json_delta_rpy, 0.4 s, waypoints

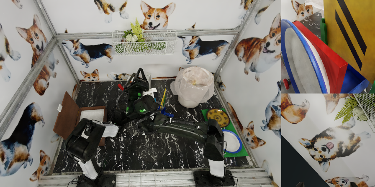R 340 74 462, 97 -11 21, 23 60 -77, 45. L 361 40 138, 55 -80 -26, -83 -56 -4, 17. Camera -128 69 894, 63 -1 -77, -3 -100 -1

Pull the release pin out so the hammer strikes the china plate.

{"right": {"position": {"x": 0.0, "y": -0.2, "z": -0.1}, "rotation": {"roll": 0.2, "pitch": 0.3, "yaw": -0.5}}, "left": {"position": {"x": -1.4, "y": 0.9, "z": -6.2}, "rotation": {"roll": 0.6, "pitch": 1.2, "yaw": 0.5}, "grip": 0.19}}
